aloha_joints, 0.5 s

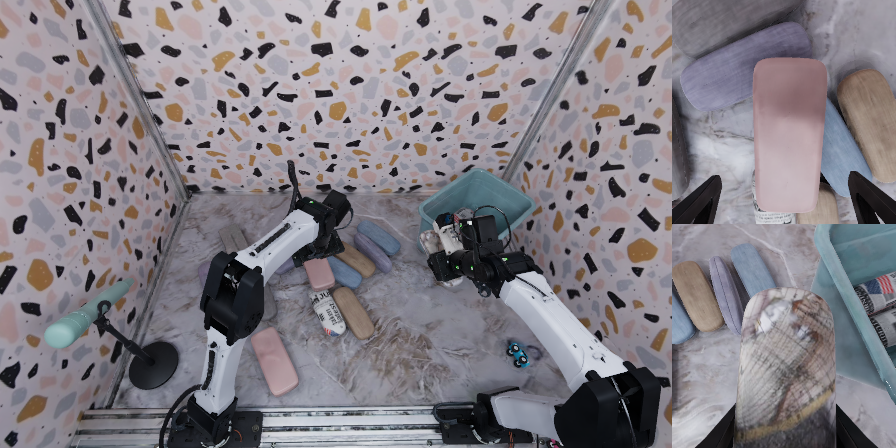R joints 12 73 61 -40 -1 -7, 332 -229 189, 61 14 -78, 30 -95 7, 58. L joints -33 122 110 -69 -13 -53, 394 91 117, 26 9 -96, 37 -93 1, 93. Camera -130 58 878, 64 -3 -77, -2 -100 2
[-0.573, 2.124, 1.913, -1.199, -0.221, -0.933, 0.98, 0.211, 1.275, 1.072, -0.704, -0.010, -0.117, 0.61]

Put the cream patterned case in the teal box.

[-0.574, 2.123, 1.902, -1.191, -0.186, -0.907, 1.00, 0.141, 1.743, 1.703, -0.955, 0.330, 0.543, 0.18]
